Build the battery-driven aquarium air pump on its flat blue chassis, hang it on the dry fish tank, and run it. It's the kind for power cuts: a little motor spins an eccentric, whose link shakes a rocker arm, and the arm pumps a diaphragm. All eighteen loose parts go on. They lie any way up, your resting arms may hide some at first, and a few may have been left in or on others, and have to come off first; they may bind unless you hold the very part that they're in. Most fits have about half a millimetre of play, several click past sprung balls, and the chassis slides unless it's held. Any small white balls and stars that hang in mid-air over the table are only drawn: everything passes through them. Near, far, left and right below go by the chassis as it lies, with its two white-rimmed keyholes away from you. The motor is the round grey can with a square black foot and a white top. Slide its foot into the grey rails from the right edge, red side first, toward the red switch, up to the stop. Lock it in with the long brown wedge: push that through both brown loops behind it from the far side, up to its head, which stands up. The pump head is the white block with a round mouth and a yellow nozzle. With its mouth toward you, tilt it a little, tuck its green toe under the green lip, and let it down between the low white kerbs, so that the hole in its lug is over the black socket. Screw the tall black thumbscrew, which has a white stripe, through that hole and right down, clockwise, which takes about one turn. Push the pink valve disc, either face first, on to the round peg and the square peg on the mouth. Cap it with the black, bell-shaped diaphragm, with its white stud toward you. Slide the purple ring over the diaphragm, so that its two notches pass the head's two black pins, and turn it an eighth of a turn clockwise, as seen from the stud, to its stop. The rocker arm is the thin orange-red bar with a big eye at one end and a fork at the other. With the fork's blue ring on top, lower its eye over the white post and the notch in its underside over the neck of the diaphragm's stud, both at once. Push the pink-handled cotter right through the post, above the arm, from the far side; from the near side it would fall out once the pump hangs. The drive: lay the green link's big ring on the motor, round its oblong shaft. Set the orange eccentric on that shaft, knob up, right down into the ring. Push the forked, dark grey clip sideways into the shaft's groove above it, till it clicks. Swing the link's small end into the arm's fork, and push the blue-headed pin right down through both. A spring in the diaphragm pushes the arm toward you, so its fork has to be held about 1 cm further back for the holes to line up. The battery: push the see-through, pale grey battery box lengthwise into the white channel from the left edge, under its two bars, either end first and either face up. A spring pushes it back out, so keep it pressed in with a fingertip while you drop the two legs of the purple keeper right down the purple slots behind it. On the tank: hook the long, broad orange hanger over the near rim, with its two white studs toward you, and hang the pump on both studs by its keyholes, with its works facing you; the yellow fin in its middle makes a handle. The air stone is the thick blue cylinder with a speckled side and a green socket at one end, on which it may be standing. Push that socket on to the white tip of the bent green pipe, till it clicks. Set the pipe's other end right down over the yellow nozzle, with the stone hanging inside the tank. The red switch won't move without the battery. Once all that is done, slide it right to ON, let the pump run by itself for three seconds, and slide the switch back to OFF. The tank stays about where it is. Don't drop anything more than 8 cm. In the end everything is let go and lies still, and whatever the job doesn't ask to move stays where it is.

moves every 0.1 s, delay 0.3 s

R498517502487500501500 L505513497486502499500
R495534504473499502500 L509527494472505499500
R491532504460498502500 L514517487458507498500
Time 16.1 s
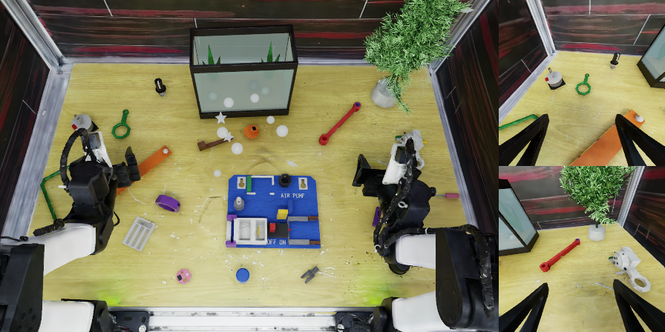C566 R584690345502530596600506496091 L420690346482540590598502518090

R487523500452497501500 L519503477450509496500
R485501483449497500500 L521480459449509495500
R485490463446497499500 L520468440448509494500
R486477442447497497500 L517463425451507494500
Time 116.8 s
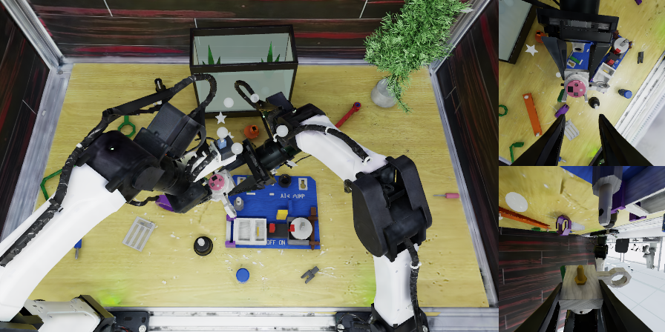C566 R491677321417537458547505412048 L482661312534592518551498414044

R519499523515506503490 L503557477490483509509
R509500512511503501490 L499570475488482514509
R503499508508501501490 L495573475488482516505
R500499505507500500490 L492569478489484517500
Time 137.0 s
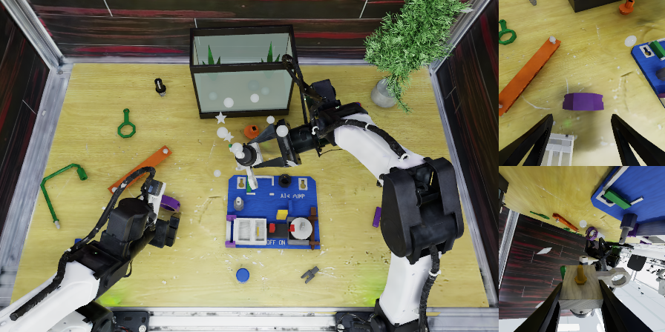C566 R506676338409537484529532410048 L453702314521572566595501469079

L503508505
L503509504
L503509503
L502506502
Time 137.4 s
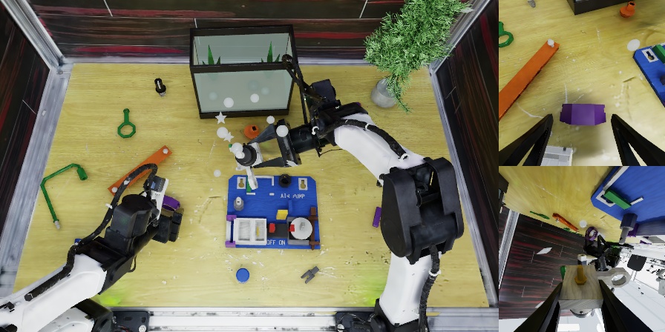C566 R506676338409537484529532410048 L455704317521571567595500470079

L501504500
L501502499
L500503498
L500504497
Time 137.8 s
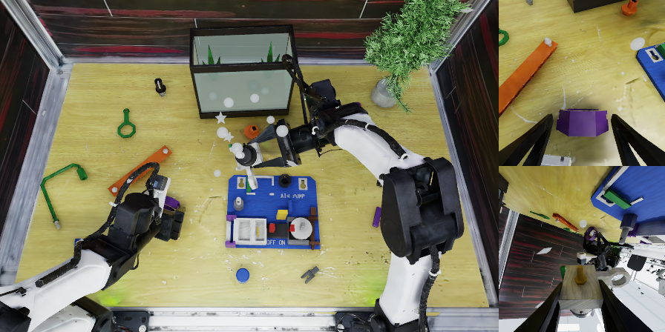C566 R506676338409537484529532410048 L455705318522571567595500470079

L500504497
L500505497
L500505497
L499505496
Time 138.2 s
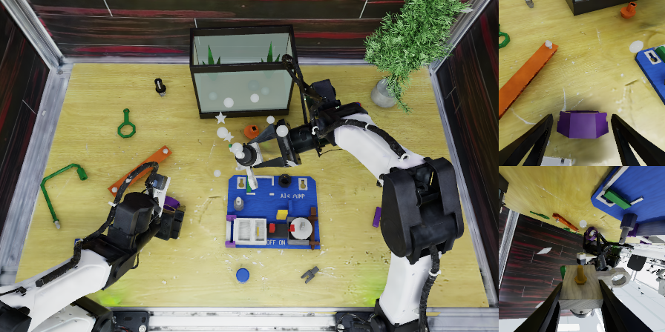C566 R506676338409537484529531410048 L455705319522570568595500469079

L499504496
L498503497
L499502498
hold
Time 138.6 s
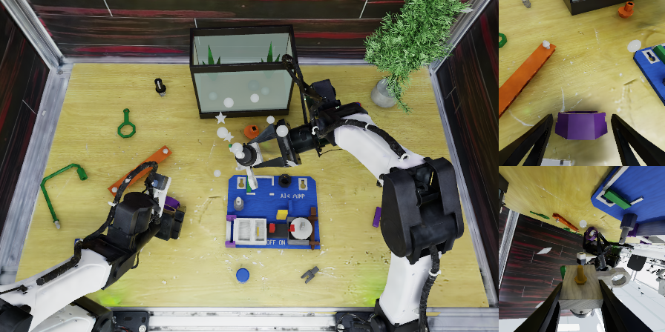C566 R506676338409537484529531410048 L456706319524570567595499468079

hold
hold
hold
L500500500500499500470
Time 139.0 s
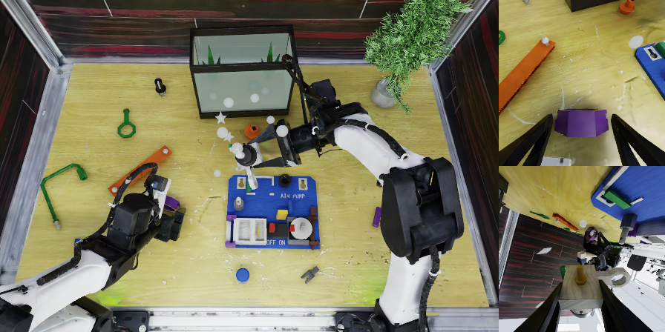C566 R506676338409537484529531410048 L455706318523571567595499468079

L500500500500499500470
L500500500500499500484
L500500500500499500494
L501490501501500499494
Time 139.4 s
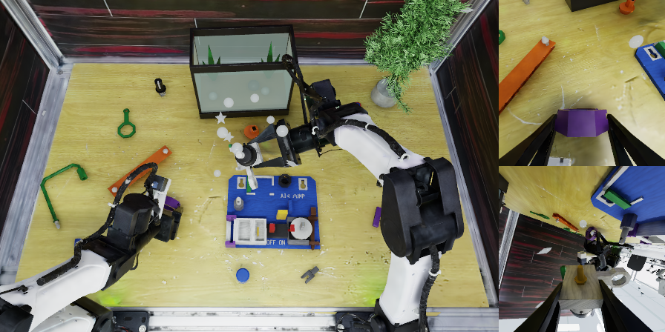C566 R506676338409537484529531410048 L455706318523571567595499468061

L503481502502501499494
L514472515505505498504
L526466529507509498500
L538474542505512499500
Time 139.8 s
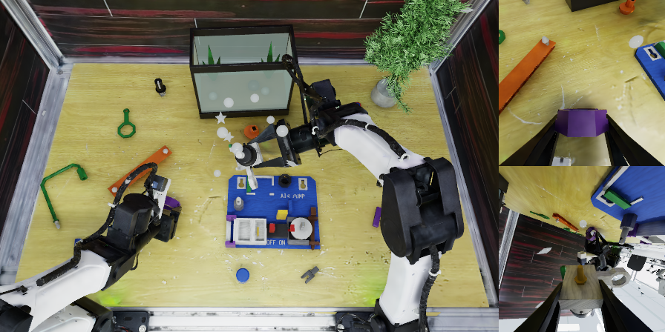C566 R506676338409537484529531410048 L455706318523570567595499468056

L544484547502514500500
L540499543499513501500
L535506538499511501500
L525510525500508500500
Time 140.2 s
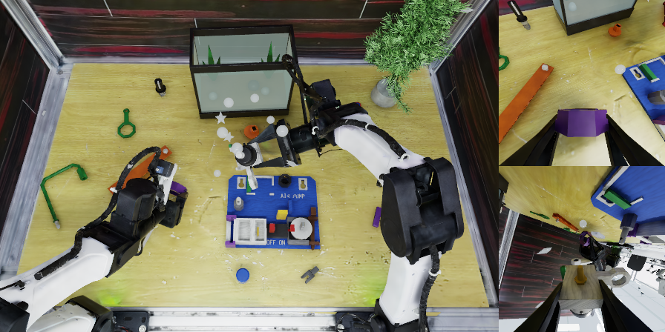C566 R506676338409537484529531410048 L460698325527567569593499464056

L518511516500506500500
L511509509501504500500
L509506507502503499500
L509500507503503498500
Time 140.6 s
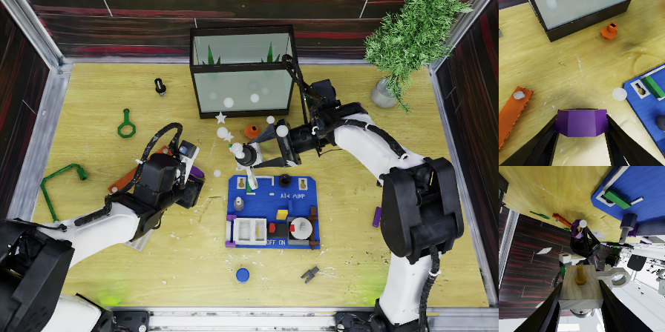C566 R506676338409537484529531410048 L470704337531571563590500456056

L508500505502503499500
L507500503501503499500
L506500502
L506500502
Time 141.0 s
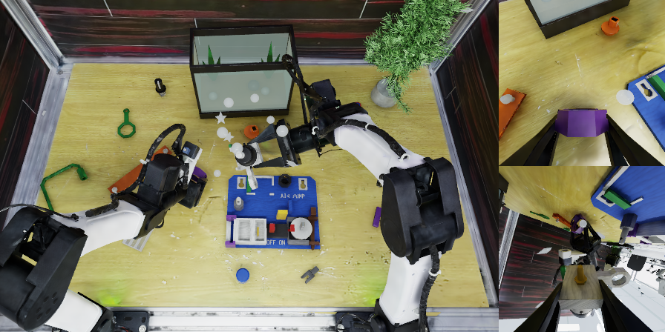C566 R506676338409537484529531410048 L471706338532571563589500455056

L506500502
L505500501
L504500501
L502500500
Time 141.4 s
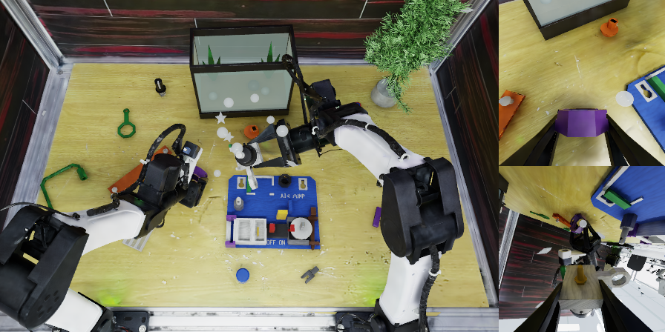C566 R506676338409537484529531410048 L471706338533571563589500454056

hold
hold
hold
hold
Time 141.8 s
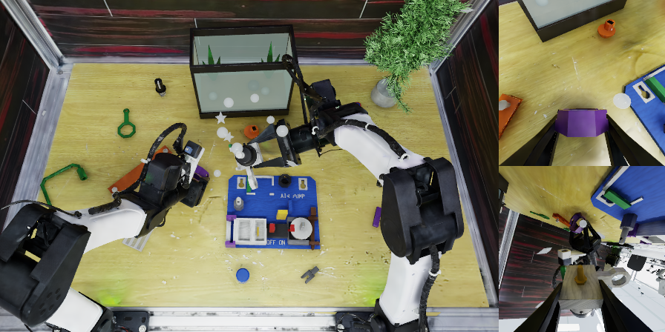C566 R506676338409537484529531410048 L472706339534570563588499453056

L500500500500500501524
L500500500500500501524
L499500500500500501515
hold
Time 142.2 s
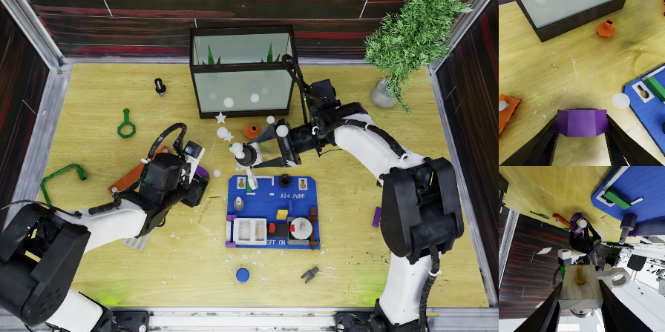C566 R506676338409537484529531410048 L472706339534570562588499452060

L498500500
hold
L494493495
L490486490500499499500
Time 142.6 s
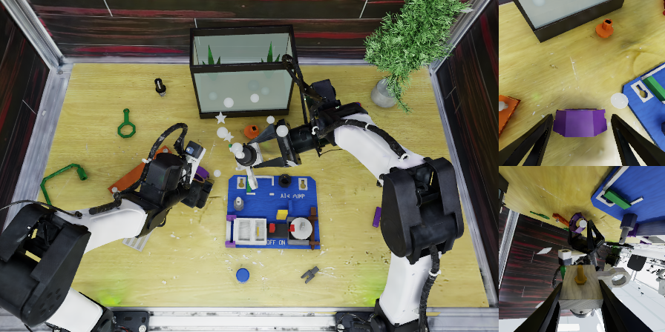C566 R506676338409537484529531410048 L473706338534570562588500452079

R492500491503496494490 L488486485502499499500
R484501483506493488490 L488490482503499498500
R472508470510485479490 L488501482504499497500
R462513459512478473490 L489505485506499496500
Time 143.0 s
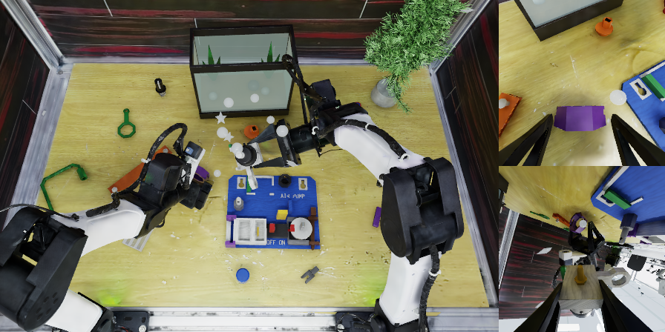C566 R506676338409538484529531410048 L472705337534571562588500452079

R465519458511477474490 L492500490511499494500
R474529462507479476490 L495492496516499491500
R489536473502486480490 L498485500520499489500
R496535483500491484490 L499481503522499488500
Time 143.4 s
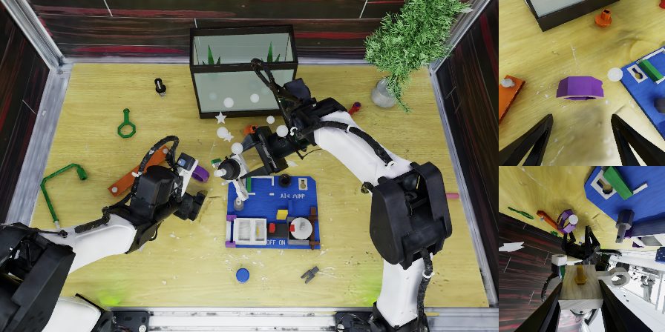C566 R495676329420554475548534419048 L468707330534570562588500452079

R502523493500495489490 L501478505523499488500
R502512499501497494490 L501476506524499487500
R501504501502498496490 L502472509524499487500
R500503500501498497490 L503470511524499487500
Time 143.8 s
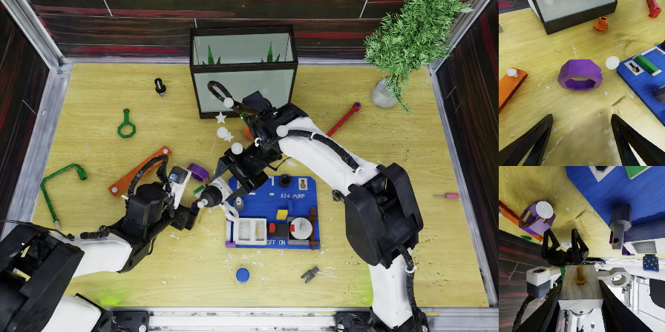C566 R488684320435567465566527429048 L467708327538560570588500452079

R500503499 L505473515521499488500
R500504498 L506479517518499490500
R500505498 L508483517514500492500
R500504498 L509484518511500493500
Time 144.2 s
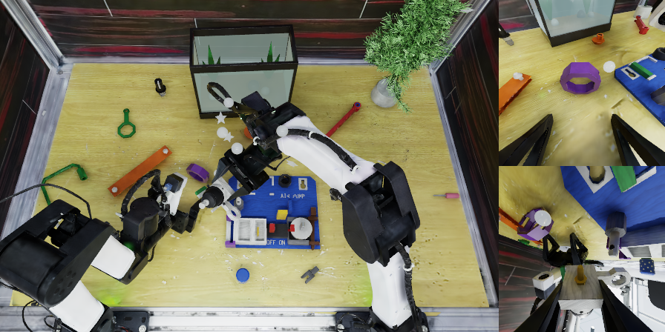C566 R489685320437569465567526430048 L467708328542546578588500453079

L507482514509500494500
L504485507507500495500
L501490501504500496500
L500493499503500497500
